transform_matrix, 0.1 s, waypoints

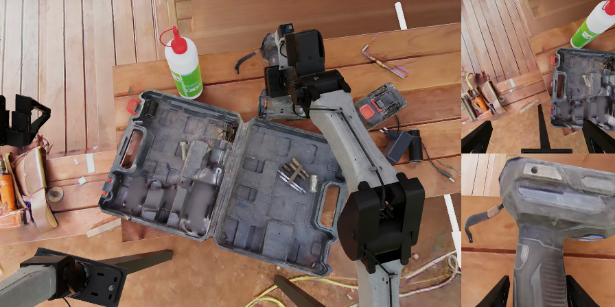R 559 -37 51, 50 26 -83, 40 -91 -5, 59. L 270 357 317, 48 0 -88, 2 -100 1, 95. Camera 157 -1 769, 25 5 -97, 22 -98 0
right matrix: 0.768 0.404 0.498 0.559 0.310 -0.914 0.262 -0.037 0.561 -0.046 -0.827 0.051; gripper: 0.059
left matrix: 0.878 0.015 0.479 0.270 0.018 -1.000 -0.001 0.357 0.479 0.010 -0.878 0.317; gripper: 0.095

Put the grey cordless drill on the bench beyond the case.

right matrix: 0.773 0.354 0.527 0.564 0.294 -0.935 0.197 -0.052 0.563 0.003 -0.827 0.033; gripper: 0.030
